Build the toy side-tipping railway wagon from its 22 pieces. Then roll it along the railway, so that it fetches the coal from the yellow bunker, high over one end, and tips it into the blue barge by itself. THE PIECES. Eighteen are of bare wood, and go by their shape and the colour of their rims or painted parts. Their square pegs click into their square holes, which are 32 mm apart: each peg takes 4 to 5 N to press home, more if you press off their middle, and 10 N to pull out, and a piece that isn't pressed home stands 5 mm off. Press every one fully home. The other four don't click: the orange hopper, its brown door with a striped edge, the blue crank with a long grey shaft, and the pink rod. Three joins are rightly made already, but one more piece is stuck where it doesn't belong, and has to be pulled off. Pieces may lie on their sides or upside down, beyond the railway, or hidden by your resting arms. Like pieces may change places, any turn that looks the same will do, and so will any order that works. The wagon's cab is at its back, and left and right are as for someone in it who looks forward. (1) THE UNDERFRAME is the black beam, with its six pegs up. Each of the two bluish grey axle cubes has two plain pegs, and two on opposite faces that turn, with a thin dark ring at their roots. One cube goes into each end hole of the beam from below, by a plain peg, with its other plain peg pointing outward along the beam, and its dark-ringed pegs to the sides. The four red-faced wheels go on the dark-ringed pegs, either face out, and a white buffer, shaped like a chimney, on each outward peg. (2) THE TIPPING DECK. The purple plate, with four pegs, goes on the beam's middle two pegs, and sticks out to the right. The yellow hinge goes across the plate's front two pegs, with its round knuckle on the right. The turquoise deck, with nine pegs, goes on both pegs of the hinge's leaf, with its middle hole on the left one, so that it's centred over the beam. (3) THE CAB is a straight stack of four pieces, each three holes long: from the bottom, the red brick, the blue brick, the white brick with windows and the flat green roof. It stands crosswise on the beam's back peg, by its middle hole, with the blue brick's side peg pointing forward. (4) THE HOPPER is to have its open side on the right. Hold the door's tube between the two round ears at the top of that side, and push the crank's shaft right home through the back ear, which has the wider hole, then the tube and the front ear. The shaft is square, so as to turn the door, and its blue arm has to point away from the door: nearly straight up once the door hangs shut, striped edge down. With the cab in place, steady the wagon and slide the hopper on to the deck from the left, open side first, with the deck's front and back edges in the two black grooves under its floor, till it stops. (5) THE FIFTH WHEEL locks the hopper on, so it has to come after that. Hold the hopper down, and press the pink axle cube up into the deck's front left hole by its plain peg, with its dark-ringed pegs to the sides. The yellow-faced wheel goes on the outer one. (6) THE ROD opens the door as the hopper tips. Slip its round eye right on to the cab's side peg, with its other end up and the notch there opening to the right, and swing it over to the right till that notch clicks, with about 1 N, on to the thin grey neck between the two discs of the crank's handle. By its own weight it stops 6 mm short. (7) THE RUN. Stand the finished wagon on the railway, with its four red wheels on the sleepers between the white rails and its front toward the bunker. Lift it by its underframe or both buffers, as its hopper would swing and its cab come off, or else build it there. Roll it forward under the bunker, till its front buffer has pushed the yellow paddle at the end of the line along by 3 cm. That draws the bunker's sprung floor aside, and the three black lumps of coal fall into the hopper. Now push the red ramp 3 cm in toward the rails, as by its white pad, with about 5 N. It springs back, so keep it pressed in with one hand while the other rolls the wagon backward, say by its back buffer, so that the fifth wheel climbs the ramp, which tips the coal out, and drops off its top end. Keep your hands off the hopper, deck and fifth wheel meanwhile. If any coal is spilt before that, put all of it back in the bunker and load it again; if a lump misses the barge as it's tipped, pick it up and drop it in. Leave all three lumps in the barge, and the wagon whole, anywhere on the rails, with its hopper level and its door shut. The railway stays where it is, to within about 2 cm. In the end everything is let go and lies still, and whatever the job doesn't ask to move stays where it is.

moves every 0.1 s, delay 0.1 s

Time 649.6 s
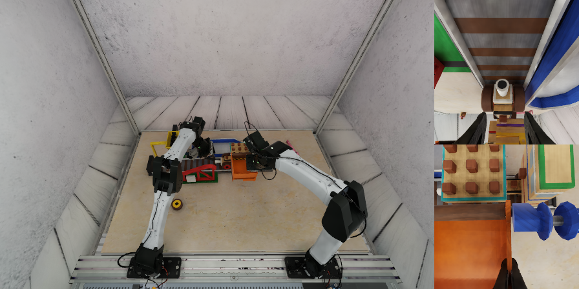C548 R541677373498588547600500505004 L495700404553585502496500600042

R499490503504500502498 L498506494499500505500
R499491503504500502498 L498506494499500505500
R499490503503500502498 L498506494499500505500
R499490503503500502498 L498504494499500505500
R499491503503500502498 L498503494499500505500
